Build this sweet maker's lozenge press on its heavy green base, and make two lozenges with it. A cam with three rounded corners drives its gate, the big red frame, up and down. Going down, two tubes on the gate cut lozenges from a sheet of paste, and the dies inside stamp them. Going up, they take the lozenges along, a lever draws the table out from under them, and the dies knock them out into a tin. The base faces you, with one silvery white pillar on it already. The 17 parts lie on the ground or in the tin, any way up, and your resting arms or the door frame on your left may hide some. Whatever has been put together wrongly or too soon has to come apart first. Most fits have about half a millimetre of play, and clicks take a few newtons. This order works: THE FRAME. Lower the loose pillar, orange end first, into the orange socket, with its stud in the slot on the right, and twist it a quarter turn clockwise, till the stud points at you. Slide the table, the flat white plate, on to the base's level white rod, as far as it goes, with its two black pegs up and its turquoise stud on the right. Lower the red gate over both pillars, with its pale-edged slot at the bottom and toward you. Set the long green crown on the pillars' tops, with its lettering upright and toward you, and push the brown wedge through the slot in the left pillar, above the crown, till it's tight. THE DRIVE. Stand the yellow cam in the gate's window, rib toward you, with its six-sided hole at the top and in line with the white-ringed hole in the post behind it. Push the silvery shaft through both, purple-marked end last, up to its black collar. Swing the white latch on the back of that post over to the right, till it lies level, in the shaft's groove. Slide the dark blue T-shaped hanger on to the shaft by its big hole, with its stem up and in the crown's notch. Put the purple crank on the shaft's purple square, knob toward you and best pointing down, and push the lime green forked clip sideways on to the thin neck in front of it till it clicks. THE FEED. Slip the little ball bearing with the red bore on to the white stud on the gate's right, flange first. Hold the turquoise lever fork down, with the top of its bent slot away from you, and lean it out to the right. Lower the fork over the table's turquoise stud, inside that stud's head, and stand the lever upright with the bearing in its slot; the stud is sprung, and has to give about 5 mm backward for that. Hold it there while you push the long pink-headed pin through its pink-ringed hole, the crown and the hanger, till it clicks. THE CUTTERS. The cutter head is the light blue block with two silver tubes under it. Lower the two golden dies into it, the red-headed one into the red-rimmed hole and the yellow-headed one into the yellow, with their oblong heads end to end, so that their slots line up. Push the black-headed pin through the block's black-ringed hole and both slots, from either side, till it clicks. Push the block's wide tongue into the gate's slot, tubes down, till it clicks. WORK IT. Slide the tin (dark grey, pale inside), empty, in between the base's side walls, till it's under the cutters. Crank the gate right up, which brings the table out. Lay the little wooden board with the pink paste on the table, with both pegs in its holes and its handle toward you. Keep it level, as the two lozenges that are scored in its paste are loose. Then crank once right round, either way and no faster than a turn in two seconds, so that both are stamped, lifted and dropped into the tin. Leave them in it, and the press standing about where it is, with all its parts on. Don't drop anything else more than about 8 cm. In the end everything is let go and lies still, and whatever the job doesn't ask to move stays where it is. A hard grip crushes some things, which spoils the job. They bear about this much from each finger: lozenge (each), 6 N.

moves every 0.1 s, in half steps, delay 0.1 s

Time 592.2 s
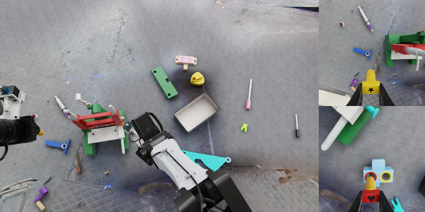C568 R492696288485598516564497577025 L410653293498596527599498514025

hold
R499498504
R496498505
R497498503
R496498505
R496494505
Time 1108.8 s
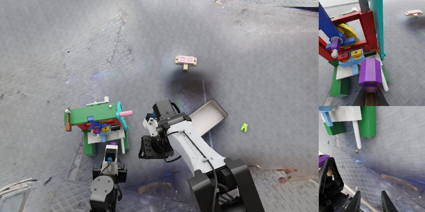C568 R487686279447582479583555506033 L461686284495545589599515498014

R474476518508506515500 L453498497509470476490
R478478510507504510500 L461502497507476483490
R481480509507502510500 L468500497505482489490
R484484506508502509500 L476496504504488493490
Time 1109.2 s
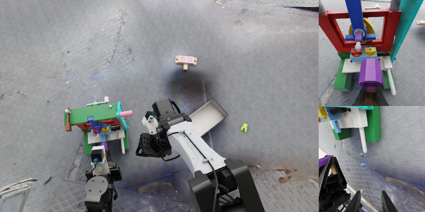C568 R485684280443580482581558503033 L455687284488544589599502512014

R491490504505500505500 L482494512505492497490
R496496501 L487494517504496499490
L490494522
L490492520
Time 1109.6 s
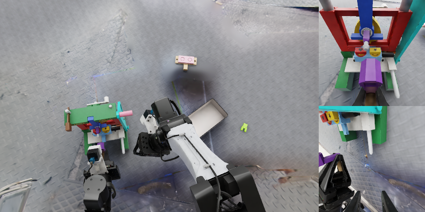C568 R483683281441579484579561504033 L453687285486544589599499516014

L492494512
L494496507
L495496503
L495496503
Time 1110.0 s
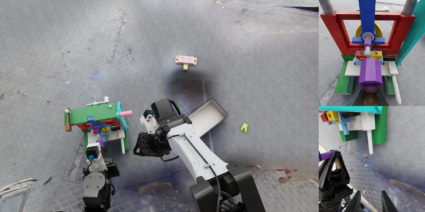C568 R483683281441579484579561504033 L452687286486543589599499516014

L495496503
L495496503
L495496503
L497496503
L499496504
L501496502
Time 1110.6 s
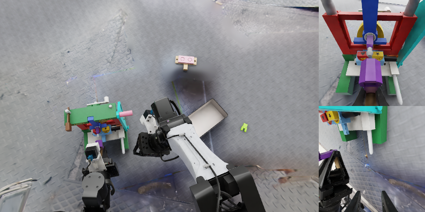C568 R483683281441579484579561504033 L452687287485543589599499517014

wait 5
L499500502
L499500504504500501490
L498500506
L498500508
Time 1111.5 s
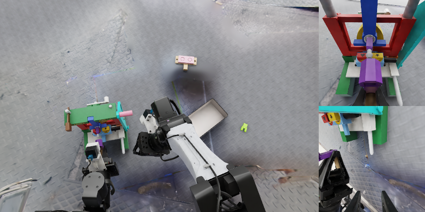C568 R483682281440579485579561505033 L452687287485542589599500516014

L496496507506500502490
L495496509506500500490
L494500507
L496498507504500499490
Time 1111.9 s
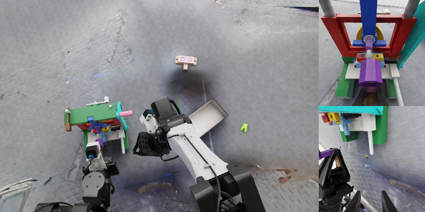C568 R483682281440579485579561505033 L451687288485541590599500516014

L498496506
L499498504
hold
hold
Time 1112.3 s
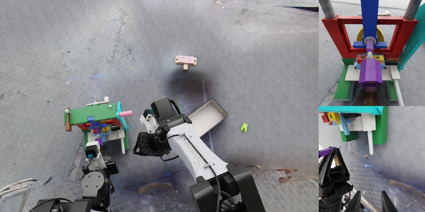C568 R483682281440579485579561505033 L451687289485539591599499516014

L498500499
L496502499
hold
hold
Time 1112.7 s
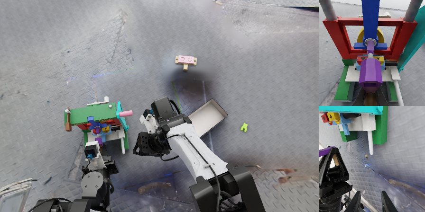C568 R483682281440579485579561505033 L451686289485539591599499516014

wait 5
L501502498
hold
hold
hold
hold
L499502502
L499502504
L500502506
L500498508
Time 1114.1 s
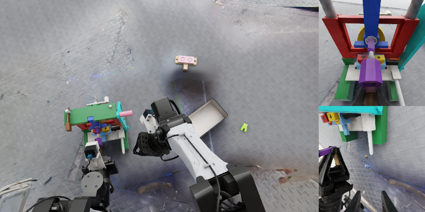C568 R483682281441579485579561505033 L451687289485540591599499516014

L499498510
L499498512
L499500510
L497500510
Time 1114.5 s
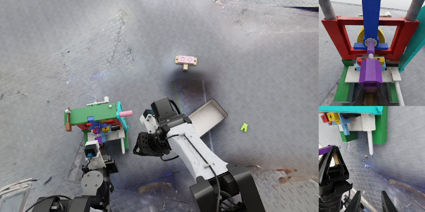C568 R483682281441579485579561505033 L451687290485539591599499516014

L498504508
L497504510
L498504508
L498504506
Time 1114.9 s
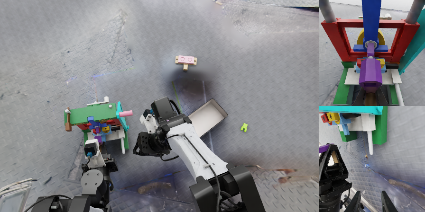C568 R483682281441579485579561505033 L451686291485538591599499516014

L499504504
L499504504
L499504504
L499504504
hold
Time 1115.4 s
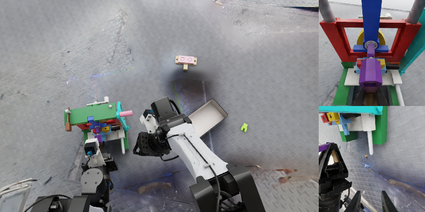C568 R483682281441579485579561505033 L450687291485539591599499516014

hold
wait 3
L500500500
L499500504
L498498506499500502490
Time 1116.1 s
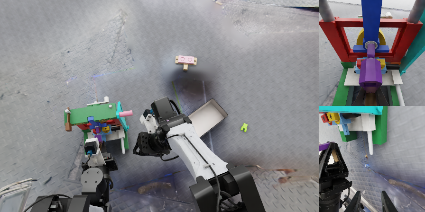C568 R483682281441579485579561505033 L450687292485539591599499516014

L498498506
L498498506
L498498506
L498498506
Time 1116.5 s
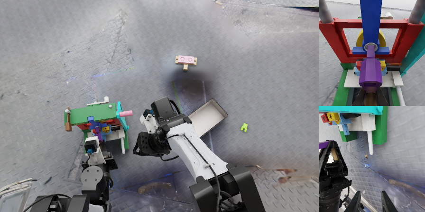C568 R483682281441579485579561505033 L450687293485539591599500516014

L498498506
L498498506
L500498506
L499498510
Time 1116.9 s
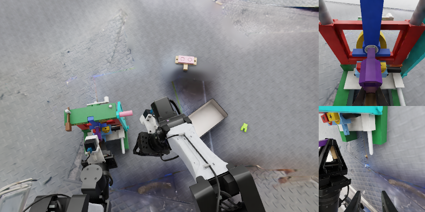C568 R483682281441579485579561505033 L450687293485539591599500516014

L499498512
L498498514
L498498514
L498498514
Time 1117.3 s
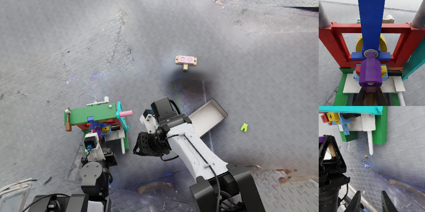C568 R483682281441579485579561505033 L450687295485539591599500516014

L498498514
L499498512
L499498510
L499498510
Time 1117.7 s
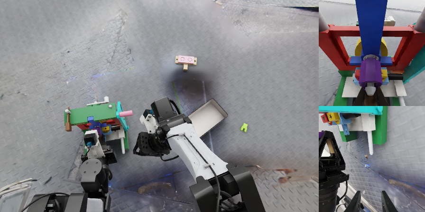C568 R483682281441579485579561505033 L449687297485540591599500516014

L500498508502500501490
L498496506
L499496504
L499496502
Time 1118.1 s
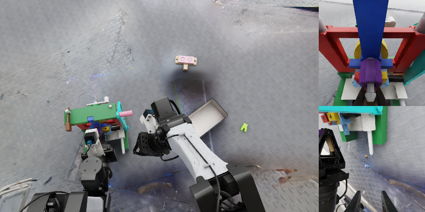C568 R483682281441579485579561505033 L449687298485539591599500516014

L499496502
L499496502
L499496502
L499496502
L501496502
L501496502
L499496502
L499496502
L499496502
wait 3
L499498502502500501514
L500498500502500501514
L500498500502500501512
hold
L501504498
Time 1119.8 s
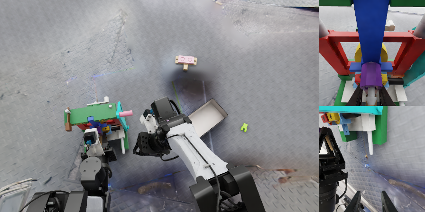C568 R483682281441579485579561505033 L449686299485537592599500516027

L501506496
L501506496
L501506496
L501506496
L501506496
L501506496
L501506498
L501506498
L501506498
L501504498
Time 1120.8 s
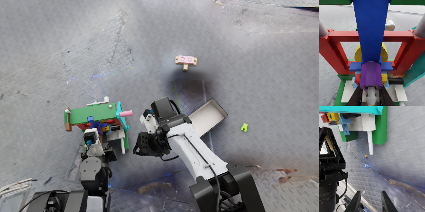C568 R483682281441579485579561505033 L449686299485538591599500516027

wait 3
R529506508497506495508 L502496486
R557510518495510488508 L503490474
R580514525492512483505 L506484464
R569512522494510486500 L506472479
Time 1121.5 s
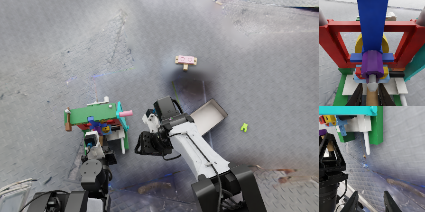C568 R487683283442580485581559502040 L449688295485541590599501516027

R570510516494508484500 L507462483506500500500
R575510513492508483500 L506464479
R586512518489510480500 L507468467
R571510514490508483500 L505474476
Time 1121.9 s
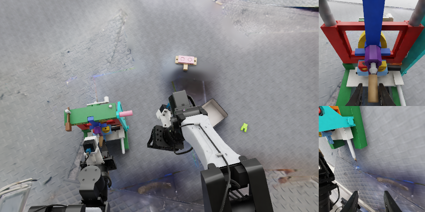C568 R499685288448584487585552494040 L450685290485541590599501516027

R571510508490506483500 L504480480
R577510507490506483500 L503478482
R590510513488510482500 L504476478
R573508508490508485500 L504476485
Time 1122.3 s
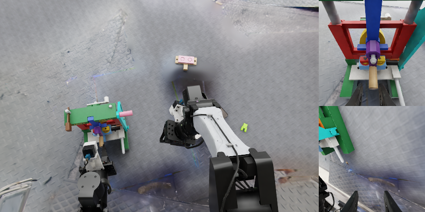C568 R508686291453587487588546489040 L450684287486541590599501515027

R571508506488508484500 L496466493507498498500
R574508504488506484500 L488460497509498498500
R587510510487510482500 L482450497511500499500
R572508504488508484500 L487462496507500498500
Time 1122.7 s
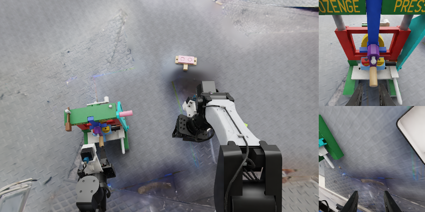C568 R519687295458590487590539483040 L450679286485539591599501516027

R572508502488508484500 L477460502504502499500
R574508502488508484500 L469452508504502499500
R587510508486510484500 L456438516506502500500
R572508502487508486500 L474446520508504500500
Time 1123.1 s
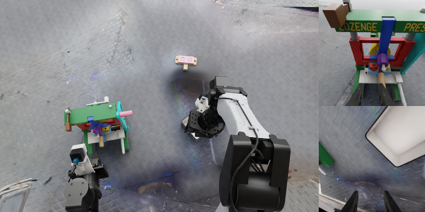C568 R530688299465593487592532477040 L444673285483536592598500518027

R573508500487506486500 L483448510508508502500
R573508498485506485500 L486452498506508502500
R585510508485508485500 L477434493510506503500
R569510499487508488500 L484438499510506501500
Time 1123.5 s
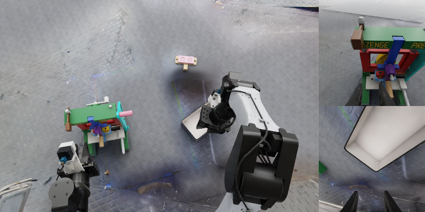C568 R541689303470595487593525472040 L439667286483534593598500518027

R570510495487508488500 L491444504510506503500
R572510496485506487500 L495454505508506502500
R586512506485508487500 L491446504510504503500
R569512499486508490500 L490446505512504503500
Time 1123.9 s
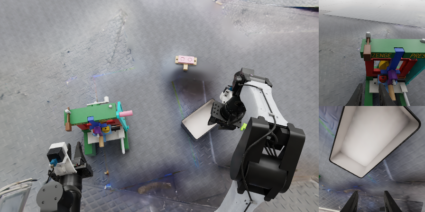C568 R552691307476596486593519467040 L437661285484531594599500517027

R569512493484508489500 L493452519512504503500
R569512493484506489500 L496464530510504503500
R561510497486504492500 L498470530508502502500
R564514493488506492500 L498470522508502502500
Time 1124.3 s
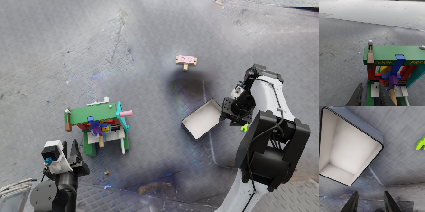C568 R563693311480597485592513463040 L435658287484530594599500516027

R567516490486506492500 L500466515510502503500
R566520494486506492500 L499466510510502503500
R564524495485506494500 L501468511510502503500
R559526492485504494500 L501468511510502503500
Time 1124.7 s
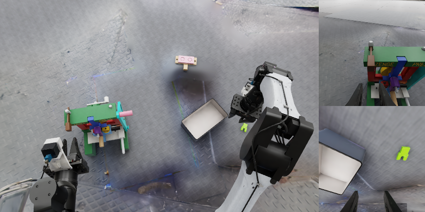C568 R573696314484597484591508459040 L435658288484530594599500516027

R557528489487504496500 L502472509510502503500
R555528489487504496500 L503478505508502502500
R549526487487504496500 L501484502506500502500
R542524485488504497500 L501486502
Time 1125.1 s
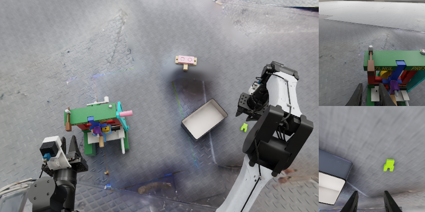C568 R581700317487598482590505457040 L435655289485528595599500516027

R524516480488502499500 L499490502
R520512481490502499500 L499494502
R521512483490502499500
R523514484490502499500
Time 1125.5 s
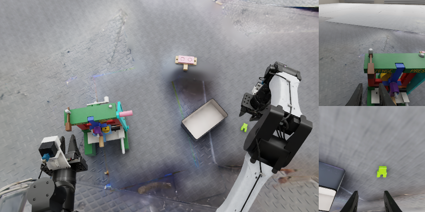C568 R585702318488598481590502456040 L435654289485526595599501516027

R524516482489502501500
R521516479489502501500
R519514478489502501500
R518514480489502501500
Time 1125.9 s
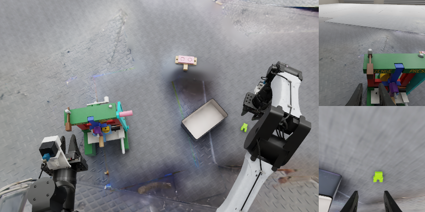C568 R588704319489598481590502456040 L435654289485526595599501516027

R514510481489502501500
R510508478489502501500
R505506474489502501500
R505504474491502502500
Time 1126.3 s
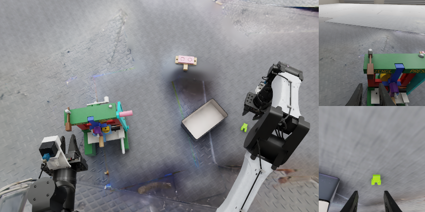C568 R589705320489598481589501455040 L435654289485526595599501516027

R507504477491502502500
R505504476491502502500
R504504478491500502500
R502506484494500500500
R499506489
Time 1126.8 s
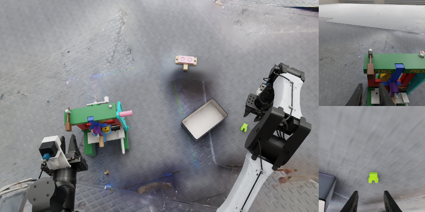C568 R590705318489597479589500455040 L435654289484526595599501516027

R497504495
R497504497
R498502499
R498502499
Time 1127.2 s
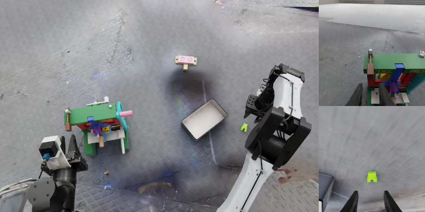C568 R590706317489597477589499455040 L435654289484526595599501516027

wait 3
R497514497 L500502500500500500473
R497526495504500499500 L500502500500500500473
R499534496507498498500 L499502502500500500491
R506526508512498493500 L499502504
